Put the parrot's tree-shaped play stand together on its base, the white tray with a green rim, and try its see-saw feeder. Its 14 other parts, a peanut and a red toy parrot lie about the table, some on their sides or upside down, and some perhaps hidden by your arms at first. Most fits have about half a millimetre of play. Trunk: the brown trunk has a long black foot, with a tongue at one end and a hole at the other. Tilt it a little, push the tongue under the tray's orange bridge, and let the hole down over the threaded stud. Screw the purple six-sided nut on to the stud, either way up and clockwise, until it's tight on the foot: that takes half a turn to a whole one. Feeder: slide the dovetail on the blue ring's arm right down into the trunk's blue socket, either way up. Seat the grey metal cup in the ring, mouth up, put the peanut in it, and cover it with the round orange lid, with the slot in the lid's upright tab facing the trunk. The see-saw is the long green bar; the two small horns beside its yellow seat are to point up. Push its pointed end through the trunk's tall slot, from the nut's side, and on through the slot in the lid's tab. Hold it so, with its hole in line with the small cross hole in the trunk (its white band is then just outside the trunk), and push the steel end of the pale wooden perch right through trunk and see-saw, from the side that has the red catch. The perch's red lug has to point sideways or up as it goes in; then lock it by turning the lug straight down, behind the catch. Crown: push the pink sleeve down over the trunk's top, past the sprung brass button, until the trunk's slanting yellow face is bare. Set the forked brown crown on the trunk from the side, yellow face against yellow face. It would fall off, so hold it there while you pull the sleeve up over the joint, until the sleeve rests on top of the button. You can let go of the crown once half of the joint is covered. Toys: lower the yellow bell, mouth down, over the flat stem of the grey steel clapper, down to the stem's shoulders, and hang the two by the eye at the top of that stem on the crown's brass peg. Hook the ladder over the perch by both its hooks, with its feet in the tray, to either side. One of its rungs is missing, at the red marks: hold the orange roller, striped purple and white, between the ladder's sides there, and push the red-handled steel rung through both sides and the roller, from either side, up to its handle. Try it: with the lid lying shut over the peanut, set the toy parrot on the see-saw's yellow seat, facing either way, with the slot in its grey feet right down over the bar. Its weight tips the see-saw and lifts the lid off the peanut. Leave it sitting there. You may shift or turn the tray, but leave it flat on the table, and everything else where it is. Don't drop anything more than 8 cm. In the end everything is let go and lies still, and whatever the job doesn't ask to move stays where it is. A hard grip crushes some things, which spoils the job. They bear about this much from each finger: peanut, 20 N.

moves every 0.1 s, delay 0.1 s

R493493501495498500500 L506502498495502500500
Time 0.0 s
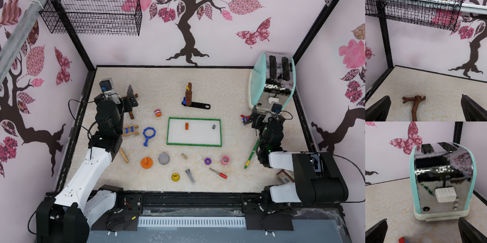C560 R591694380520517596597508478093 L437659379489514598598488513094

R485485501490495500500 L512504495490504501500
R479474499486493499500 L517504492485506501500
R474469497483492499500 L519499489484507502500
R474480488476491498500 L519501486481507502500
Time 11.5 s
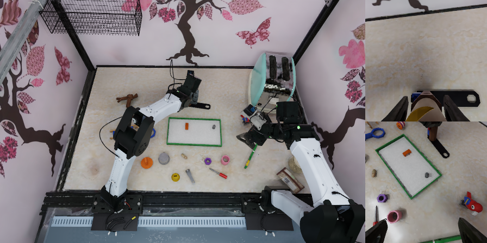C560 R561686350449574543565500576093 L506708411512572568599500483040

L500501499500500500469
L500501499500500500469
L499501499500500500469
hold
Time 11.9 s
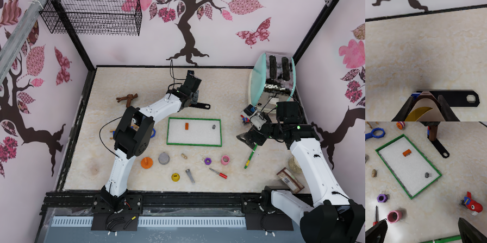C560 R561686350449574543565500576093 L506708411512572569599500483032

hold
hold
hold
L499501498
L499501498
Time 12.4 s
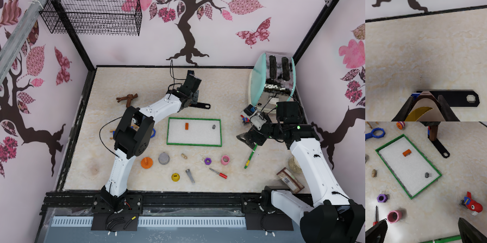C560 R561686350449574543565500576093 L507708411512571569599500483032

L499501498
L499501498
L499501498
L499501498
L499501498
L499502498
L499501498
L499501498
L499501498
L499501498
L499501498
L499501498
L499501498
L499501498
L499501498
L499501499
L499501499
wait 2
L501496497
L503490496500500499490
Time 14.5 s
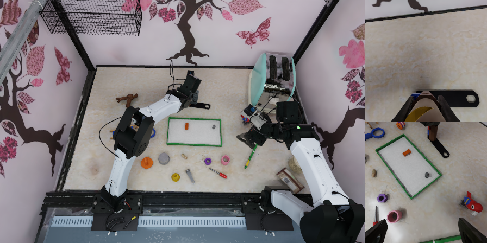C560 R561686350449574543565500576093 L506708411512571569599500483032

L505484491500500498490
L506478488501499497490
L511473477502498494490
L516467470504497491490
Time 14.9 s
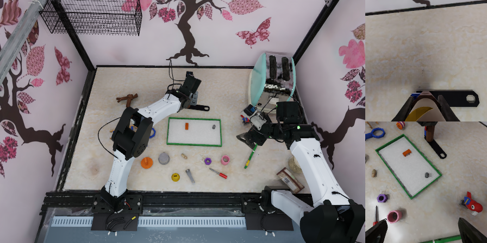C560 R561686350449574543565500576093 L505708407510575566599500485032

L516467479506497491490
L517463481508496488490
L517460483510494485490
L518459478510494483490
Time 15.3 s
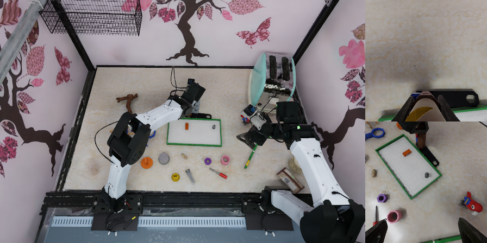C560 R561686350449574543565500576093 L506707395509577563599498488032

L524460472509497483490
L530466469507500483490
L532472469505501483490
L528475479505500484490
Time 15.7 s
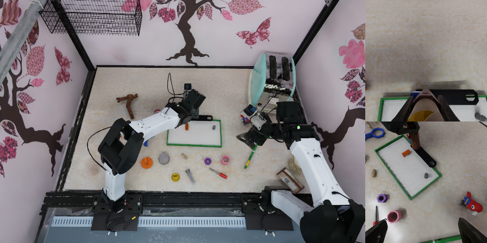C560 R561686350449574543565500576093 L507704385511575565599492493032

L519477494507497485490
L519480495507499485490
L521481495507500486490
L523483496506501486490
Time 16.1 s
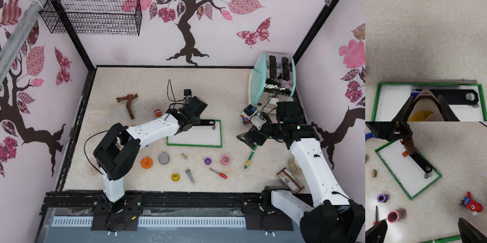C560 R561686350449574543565500576093 L507703379511575566599488497032

L524484496506502487490
L524486496505502487490
L523488497505501487490
L522489498505501487490
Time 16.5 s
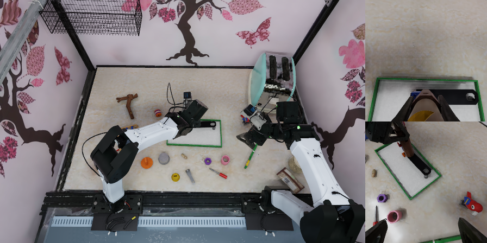C560 R561686350449574543565500576093 L507703376512573567599486497032

L521489500504501488490
L521490501503501488490
L521490502503502489490
L521490502503502489490
